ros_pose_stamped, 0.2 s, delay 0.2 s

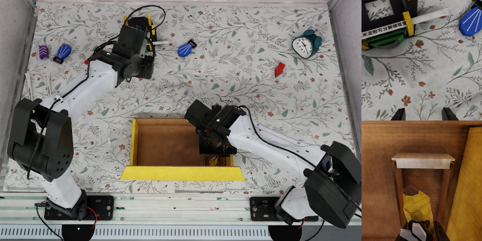R 169 -98 48, -4 -2 -100, 0 -100 2, 24. L 437 124 89, 50 -18 -85, -23 -97 7, 36. Camera -6 11 867, 31 -1 -95, 1 -100 1
right_pose: {position: {x: 0.1694, y: -0.0976, z: 0.0482}, orientation: {x: 1.000, y: -0.002, z: -0.018, w: 0.009}}
right_gripper: {position: 0.0239}
left_pose: {position: {x: 0.4366, y: 0.1237, z: 0.0894}, orientation: {x: 0.955, y: -0.104, z: 0.268, w: 0.066}}
left_gripper: {position: 0.0357}

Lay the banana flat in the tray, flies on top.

right_pose: {position: {x: 0.1700, y: -0.0951, z: 0.0463}, orientation: {x: 1.000, y: -0.011, z: -0.023, w: -0.004}}
right_gripper: {position: 0.0195}
left_pose: {position: {x: 0.4366, y: 0.1238, z: 0.0895}, orientation: {x: 0.955, y: -0.104, z: 0.268, w: 0.066}}
